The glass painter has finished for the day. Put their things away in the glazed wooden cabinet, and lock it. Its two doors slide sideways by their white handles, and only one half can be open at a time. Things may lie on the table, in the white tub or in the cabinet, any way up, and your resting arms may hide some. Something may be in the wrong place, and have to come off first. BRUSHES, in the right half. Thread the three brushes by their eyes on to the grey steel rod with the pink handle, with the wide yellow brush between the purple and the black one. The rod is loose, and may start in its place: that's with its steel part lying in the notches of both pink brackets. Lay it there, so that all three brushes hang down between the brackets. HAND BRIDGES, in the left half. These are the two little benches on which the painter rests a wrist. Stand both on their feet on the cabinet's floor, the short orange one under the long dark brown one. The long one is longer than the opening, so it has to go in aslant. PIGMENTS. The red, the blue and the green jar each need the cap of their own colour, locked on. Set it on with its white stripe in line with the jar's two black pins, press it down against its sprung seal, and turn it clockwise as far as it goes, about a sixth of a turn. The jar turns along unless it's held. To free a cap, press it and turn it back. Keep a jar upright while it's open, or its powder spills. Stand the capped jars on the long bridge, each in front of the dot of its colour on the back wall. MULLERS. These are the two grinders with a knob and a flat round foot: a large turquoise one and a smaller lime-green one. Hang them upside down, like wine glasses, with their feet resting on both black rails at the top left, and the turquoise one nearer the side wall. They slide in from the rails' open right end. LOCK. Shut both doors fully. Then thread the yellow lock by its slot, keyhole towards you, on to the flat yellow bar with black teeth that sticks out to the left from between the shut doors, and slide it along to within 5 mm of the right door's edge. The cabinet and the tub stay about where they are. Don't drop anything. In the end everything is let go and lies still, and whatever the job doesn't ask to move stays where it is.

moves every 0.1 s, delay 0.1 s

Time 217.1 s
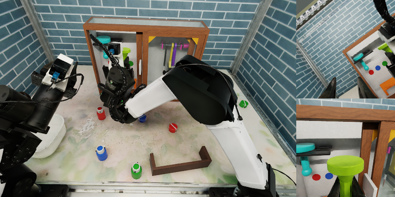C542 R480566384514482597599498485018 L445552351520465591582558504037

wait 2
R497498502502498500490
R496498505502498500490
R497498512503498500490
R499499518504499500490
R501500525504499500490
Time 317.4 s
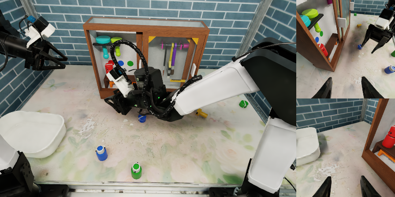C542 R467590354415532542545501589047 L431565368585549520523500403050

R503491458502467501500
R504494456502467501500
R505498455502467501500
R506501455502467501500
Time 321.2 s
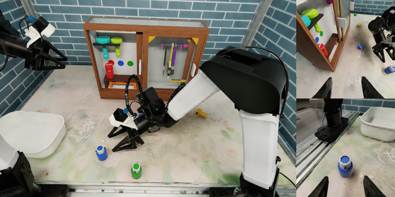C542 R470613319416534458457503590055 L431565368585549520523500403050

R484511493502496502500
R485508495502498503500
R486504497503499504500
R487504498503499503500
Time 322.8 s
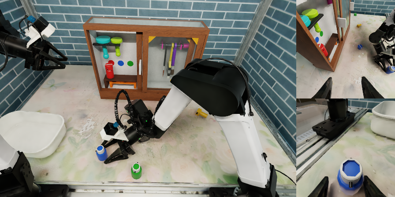C542 R463623314418533452450502587055 L431565368585549520523500403050

R494499504
R495500503
R497501503
R498500502
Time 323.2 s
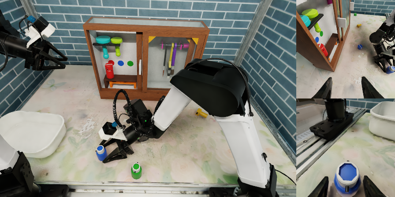C542 R462623315418533454451501587055 L431565368585549520523500403050

R499500501500500500460
R500500500500500500460
R500500500500500500463
R501500499500500500467
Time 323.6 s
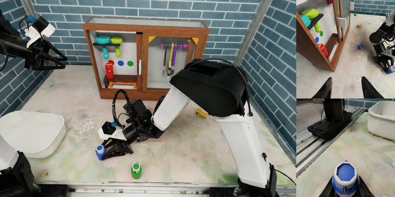C542 R462623315417534455452501588034 L431565368585549520523500403050

R501500499500500500467
R501500499500499500467
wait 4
R501496500 L502500499500499500500
R501493500 L505500498500498500500
R504484500 L510502496500495500500
R507475501 L515500494501493501500
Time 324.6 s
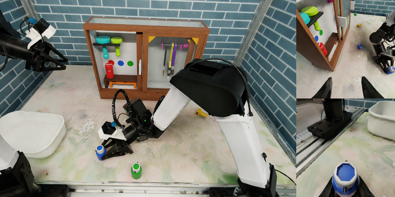C542 R462623315418534455452501588034 L432567368585549520525497403050

R514463504 L522498494503491501500
R519453506 L525499496504489501500
R519461506 L517499501504491501500
R526466505499499502490 L515501505504490500500
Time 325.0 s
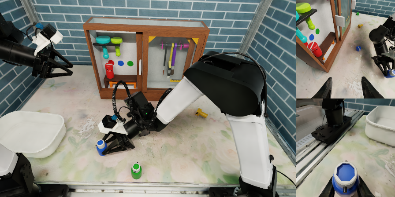C542 R464614317417535456453500588034 L439568362583550525532496405050

R532471502497499500490 L514503508504489501500
R534471501497499500490 L517506504503489501500
R537467504498500502490 L517504504504489502500
R539468504498501502490 L516504507505487503500
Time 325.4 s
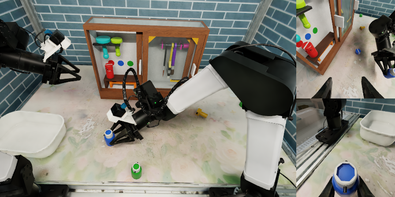C542 R471606321416536459456500590034 L445571359581549531539494408050

R543473503497502501490 L516507507505486503500
R545476504497504501490 L517507507505485503500
R546477503497505502490 L517506509506484503500
R546479503497507502490 L518506510507483503500
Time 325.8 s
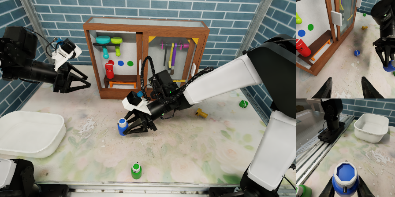C542 R483599326413536465462499593034 L453576355578551537547492412050

R546480503497509502490 L518506511507482502505
R545480503497510502490 L518506512508480502505
R544481504497511503490 L517504513509479501500
R532485500497507503490 L510497516510482501500
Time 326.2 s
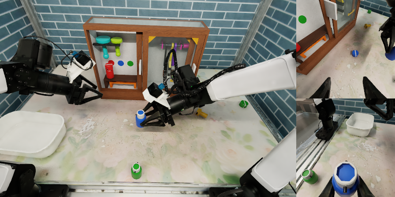C542 R497593331409536478475498597034 L461584351572554543555492417055

R532487499496507503490 L511497517510480500500
R535487501496509502490 L515499516511479500500
R537487501496510503490 L519502511510480500500
R534486500497509503490 L519502513511478499500
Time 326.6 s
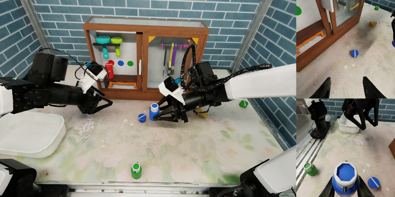C542 R508590335407536490489498599034 L469591348566557549564493423055

R530489497497507503490 L519500516512475497500
R524492495496505503490 L517498517512477496500
R518493493496503503490 L517502517511476496500
R513494491497502504490 L518501517512475495500
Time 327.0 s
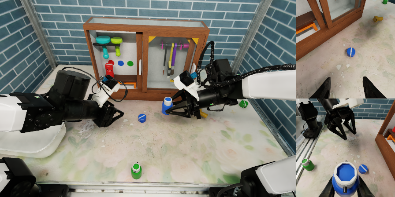C542 R517587339407536501500498600034 L476599344557560557572497431055

R510494491497501504490 L520501514512476494500
R507494491498500504490 L520503514512476493500
R503494490498499504490 L520501517512476492500
R501494490498498504490 L519499517512478491500
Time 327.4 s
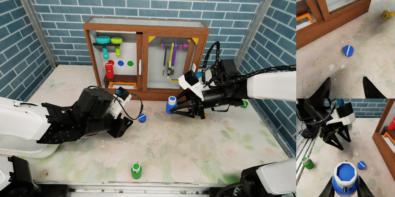C542 R520587339407536504504499600034 L484608342547561564580501440055

R501494490498498504490 L517495519512480491500
R501495491498498504490 L517488523512482489500
R501495491498498504490 L518484523512485489500
R501496492498498504490 L517483521512487489500
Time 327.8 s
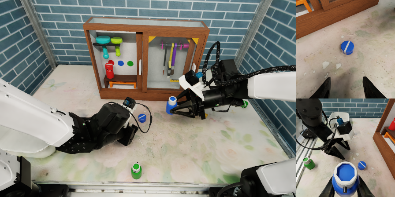C542 R520586338407536503503499600034 L488617342537561570587504450055

R501497494498499503490 L514481518511490490500
R500499497 L512481518510491491500
L511481519509492491500
L511483518509493492500
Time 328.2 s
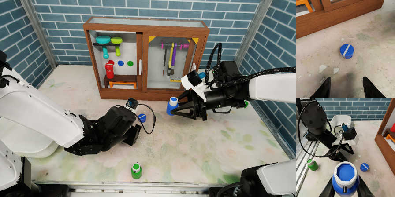C542 R520585336406533501502500600034 L490618344535559573589503455055

L510486518509493493500
L508485517509494493500
L508483518509494493500
L508482519508494493500
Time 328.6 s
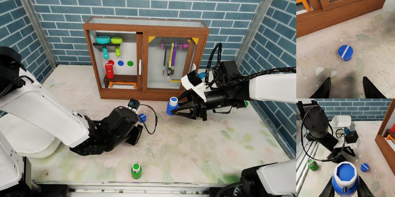C542 R520585336405533501502501600034 L492620345535558574589502455055

L508482517508494494500
L507482515508495494500
L505483514508495494500
L504483514508495494500
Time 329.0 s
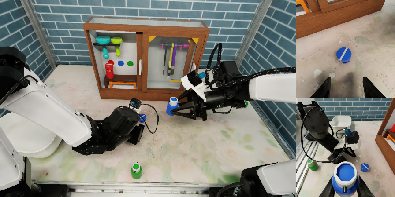C542 R520585336405532501502501600034 L493619346536557574590502455055

L503484513507495495500
L503484513507494495500
L502485512507495496500
L502487510506496496500
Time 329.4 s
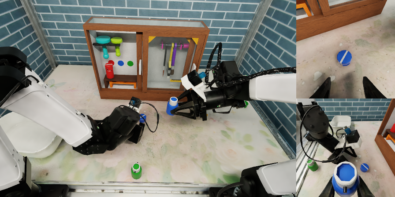C542 R520585336405532502502501600034 L493618347535554576590501457055

L501492506503497497500
L500496503
hold
hold
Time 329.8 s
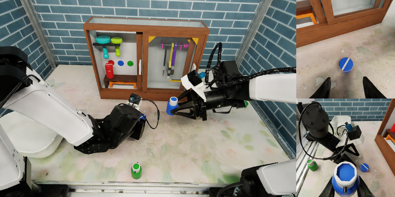C542 R520585336405532502502501600034 L494615349535550579592500460055

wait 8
L501503502
L502505504
L505510510
L507513514501501500500
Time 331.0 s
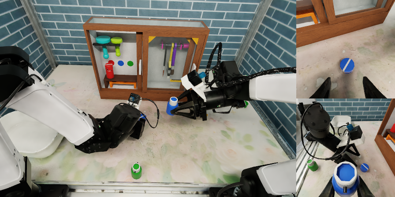C542 R520585336405532502502501600034 L494616350533551579592500461055

L510512516
L511508515502501498500
L512503513503502497500
L511500511503502497500
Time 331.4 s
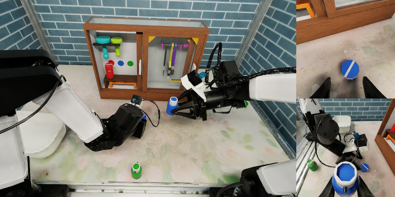C542 R520585336405532502502501600034 L495622355532552579593500463055

L508501508502502498500
L507501507502502499500
L507502507502502499500
L507503507502502500500
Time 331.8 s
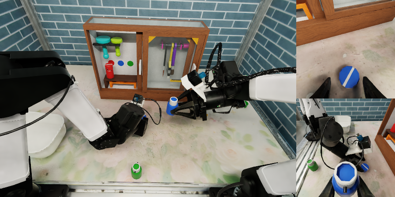C542 R520585336405532502502501600034 L496623357532551580593499463055

L506502506
L506501505502502499500
L505499503502502499500
L505499502
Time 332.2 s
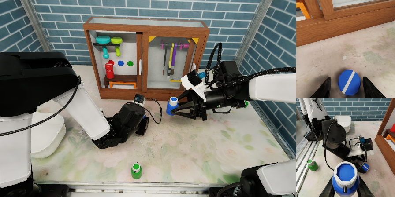C542 R520585336405532502502501600034 L497624359532551580593500463055

L505498501
L504498501
L504499500
L503499500
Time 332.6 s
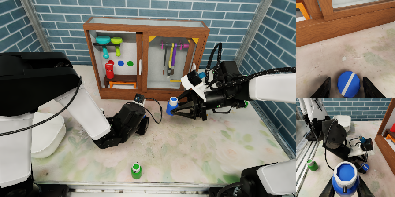C542 R520585337405533502502501600034 L497624360532550580593499463055

L503500500
L502499500
L501500500500501500460
L501500500500501500460
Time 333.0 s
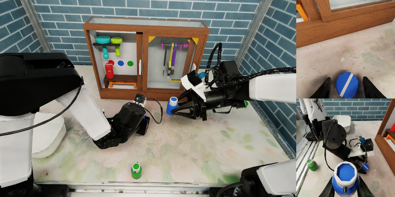C542 R520585337405533502502501600034 L498624360533549580592500462046

L500500500500500500464
L499500500500500500468
L499500500500500500468
L499500500500500500468
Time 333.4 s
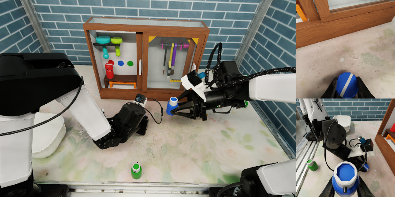C542 R520585337405533502502501600034 L498624360534549580592500461033

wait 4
L499495499
L499489499
L495484496499502502490
L491478493498503503490
L485470490497507504490
L480469486495510506490
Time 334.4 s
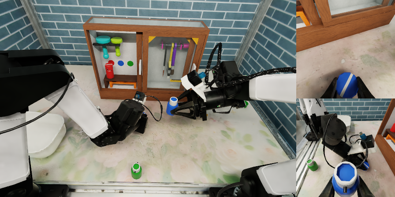C542 R520585337405533502502501600034 L497619359535550579591500460033

R497500500501500499490 L475472481493515508490
R493500500 L473475476492518509490
R493500500 L477487476493517509490
R488498499 L477492472493519509490
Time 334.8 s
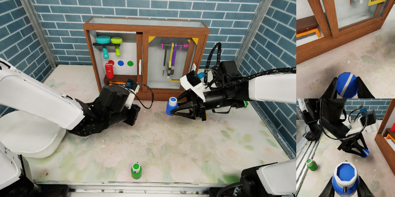C542 R519586336406533502502501600034 L490606357542552574587501450033

R483495500 L476494468492521509490
R482493501 L475492469493520507490
R476492502502503501490 L477486466495522505490
R472494503502504501490 L478488462495523504490
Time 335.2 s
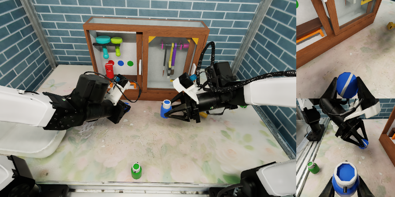C542 R514587335406535499500503600034 L481600352550556566578503438033

R470495503502505501490 L479492461495523504490
R466496506503507502490 L480491458496524502490
R461498508503509502490 L482491455497525500490
R461500508503509502490 L484493455497524500490
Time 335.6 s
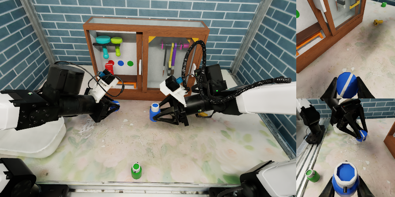C542 R505589332407536499500504600034 L473592345560555557567505426033

R461503510504511503490 L488490456499523498490
R461503512505512504490 L491490457499523497490
R460504512506512505490 L493487459500522496490
R458502514507513506490 L495487461501521495490
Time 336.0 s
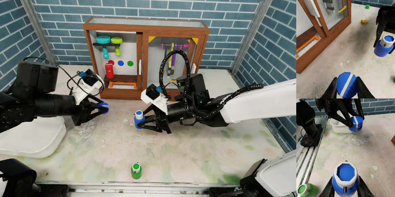C542 R493596329408539501504507600034 L467587337570552549554506416033

R457500515508513507490 L498485463502520494490
R465494516508512508490 L501486469502517494490
R469491517508512509490 L503486474502515494490
R470487518509511510490 L504486478502513495490
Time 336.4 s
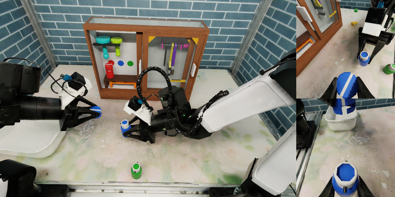C542 R482605328410542507511507599034 L463584330578548541543506410033

R474484517509509510490 L504488484501510496490
R478480515508507510490 L505490488500508496490
R484470517508505511490 L506493491499506497490
R488466516508504511490 L506495493499504498490
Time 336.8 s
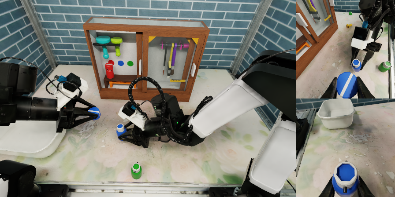C542 R479610328411543512516506598034 L463583328581546537538507408033

R489467514508502510490 L509496495499503498490
R489469513508502510490 L511497496499503498490
R489469512508502510490 L515497499498502498490
R489469512508502509490 L517499502
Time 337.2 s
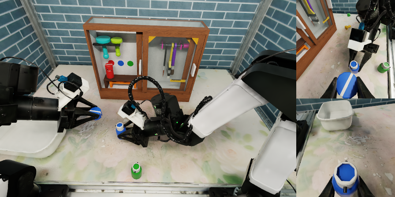C542 R478609329410542513517506598034 L465582328582545535535508407033

R489470512508502509490 L519500505
R489470512507502509490 L520500507
R490472511507502509490 L514500506
R493477508506501507490 L513499507499497499490
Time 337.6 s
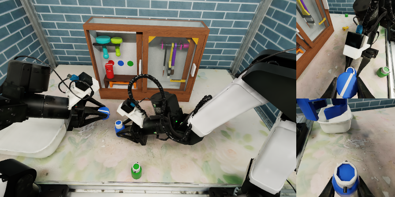C542 R477606330409539514517504598034 L471583329583546532533506406033

R496485504504501505490 L512498506500497498490
R498492502 L512499504
R500498501 L511499504
R501500500 L509500503499499499490
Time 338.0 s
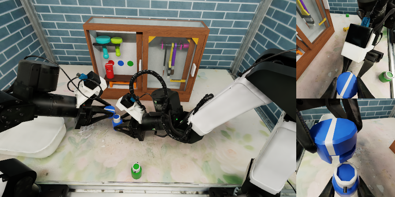C542 R475601332407533517518500598034 L475583331582546534535506406033

L509501502
L508502501497500500490
R501502499 L508501501
R501503500 L507500500
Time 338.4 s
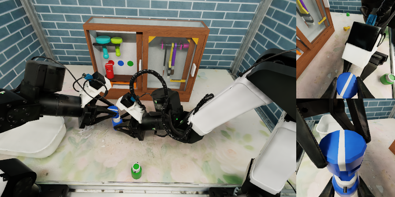C542 R475601332407533517518500598034 L477585332581548533535505407033

R501502500 L507497500
R500502499 L505495499
R500502499 L504495498
R500502499 L503495498
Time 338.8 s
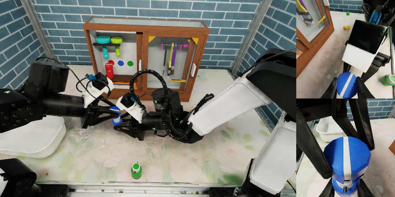C542 R475601332407533517518500598034 L478586332581548533535504407033

R501502500 L503496497
R501502500 L503496497
R501502500 L503496498
R500502499 L501496499
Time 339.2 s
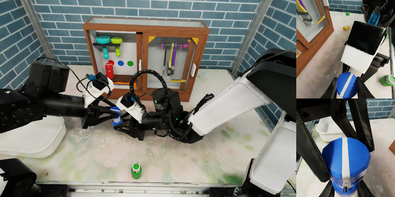C542 R475601332407533517518500598034 L478586332582548533535504406033

R500502499 L501496499
R500502499 L500496500
R501502500 L500497500
L500498500
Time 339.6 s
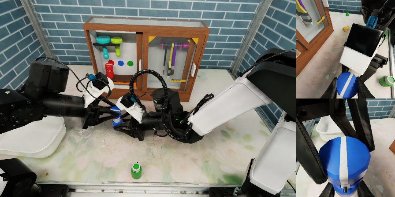C542 R475601332407533517518500598034 L478585332582547532535503406033

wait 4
L501499500500501500490
L502499500
L502500500
L503501500499502500490
L503502499
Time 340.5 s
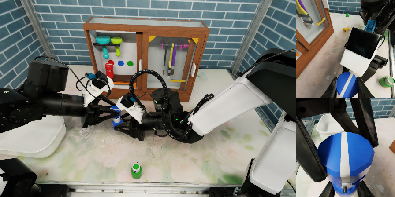C542 R475601332407533517518500598034 L478584332582547533535504406033

L504502499
L504502499
L503502499
L503502499
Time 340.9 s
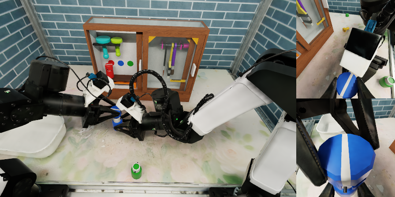C542 R475601332407533517518500598034 L479585332582547532535504406033

L502501499
L502501499
L502501499
L502501499
hold
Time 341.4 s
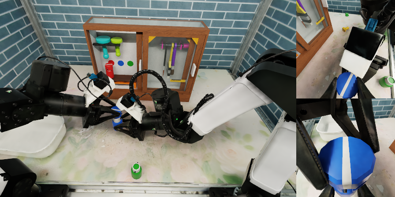C542 R475601332407533517518500598034 L479585332582548532534503406033

hold
hold
hold
hold
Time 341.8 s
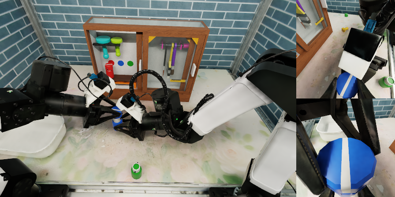C542 R475601332407533517518500598034 L480585332583547531534503406033

L499501500
hold
L498501500
L497502500
L497502500
L497502500
L497502500500499501490
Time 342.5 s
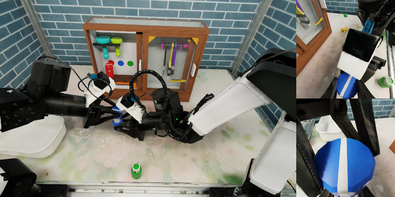C542 R475601332407533517518500598034 L480585331583547530533503406033

L496502500
L497502499
L497502499
L497504499
L497505500
